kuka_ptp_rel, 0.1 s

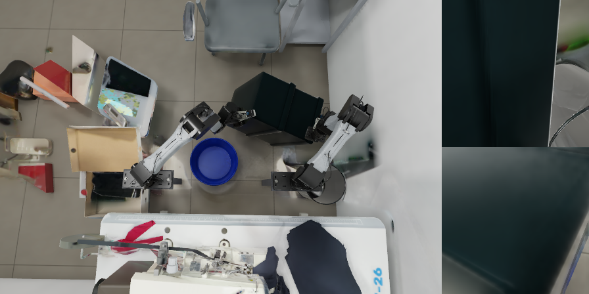R joints 134 174 91 48 20 27, -351 134 503, -29 79 -54, 96 22 -19, 41. L joints 145 167 71 8 6 -17, -252 508 413, 2 11 -99, 30 95 11, 0. Camera 18 -6 1705, -16 0 -99, -2 100 0

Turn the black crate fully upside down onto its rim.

R: PTP_REL {A1 -0.34, A2 -0.08, A3 0.30, A4 -0.29, A5 -0.28, A6 -0.06}
R: GRIP(40.8)
L: PTP_REL {A1 -0.39, A2 0.27, A3 0.58, A4 -0.26, A5 0.10, A6 -0.35}
